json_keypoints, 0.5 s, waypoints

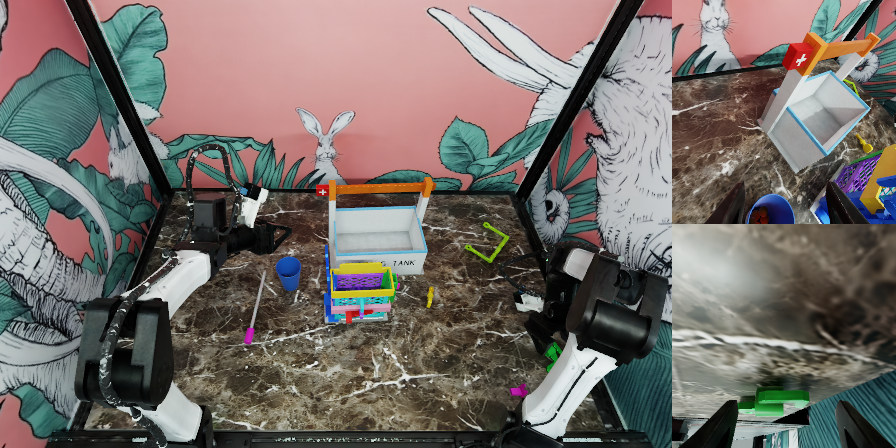R 226 -477 28, -37 -18 -91, 41 -91 2, 71. L 425 172 202, 60 -68 -43, -57 -74 37, 55. Camera -136 48 887, 64 -1 -76, 0 -100 1
{"right": {"points": [269.6, -455.6, 137.1, 207.3, -435.9, 26.7, 244.1, -518.6, 28.4]}, "left": {"points": [353.1, 253.0, 253.9, 403.5, 144.3, 215.8, 445.9, 199.6, 188.0]}}

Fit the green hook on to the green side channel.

{"right": {"points": [265.6, -456.3, 130.7, 202.1, -436.4, 21.0, 239.7, -519.2, 21.9]}, "left": {"points": [353.1, 253.0, 253.9, 403.1, 143.9, 216.0, 446.2, 200.1, 187.8]}}
